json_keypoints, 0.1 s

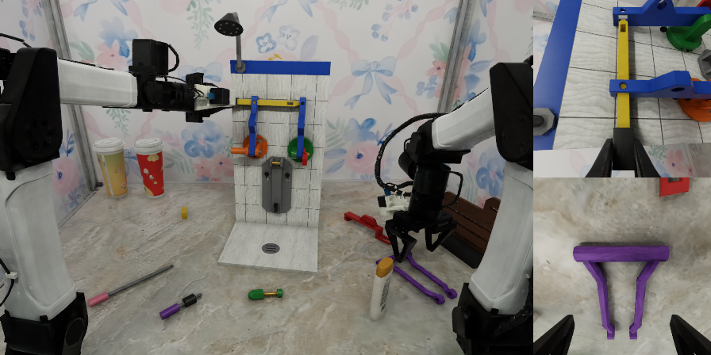R 262 -316 62, -1 0 -100, 41 -91 0, 88. L 456 89 340, 56 -81 -18, -25 4 -97, 18. Camera -317 18 484, 92 -2 -40, -2 -100 1
{"right": {"points": [262.5, -315.1, 182.0, 239.5, -266.2, 62.0, 283.5, -365.0, 62.0]}, "left": {"points": [389.0, 186.2, 361.5, 451.1, 89.6, 322.0, 460.4, 88.0, 358.5]}}

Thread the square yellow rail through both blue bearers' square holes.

{"right": {"points": [262.5, -315.1, 182.0, 239.3, -265.9, 62.0, 283.6, -365.2, 61.9]}, "left": {"points": [391.5, 180.3, 361.4, 457.7, 85.0, 329.1, 463.4, 84.1, 351.3]}}
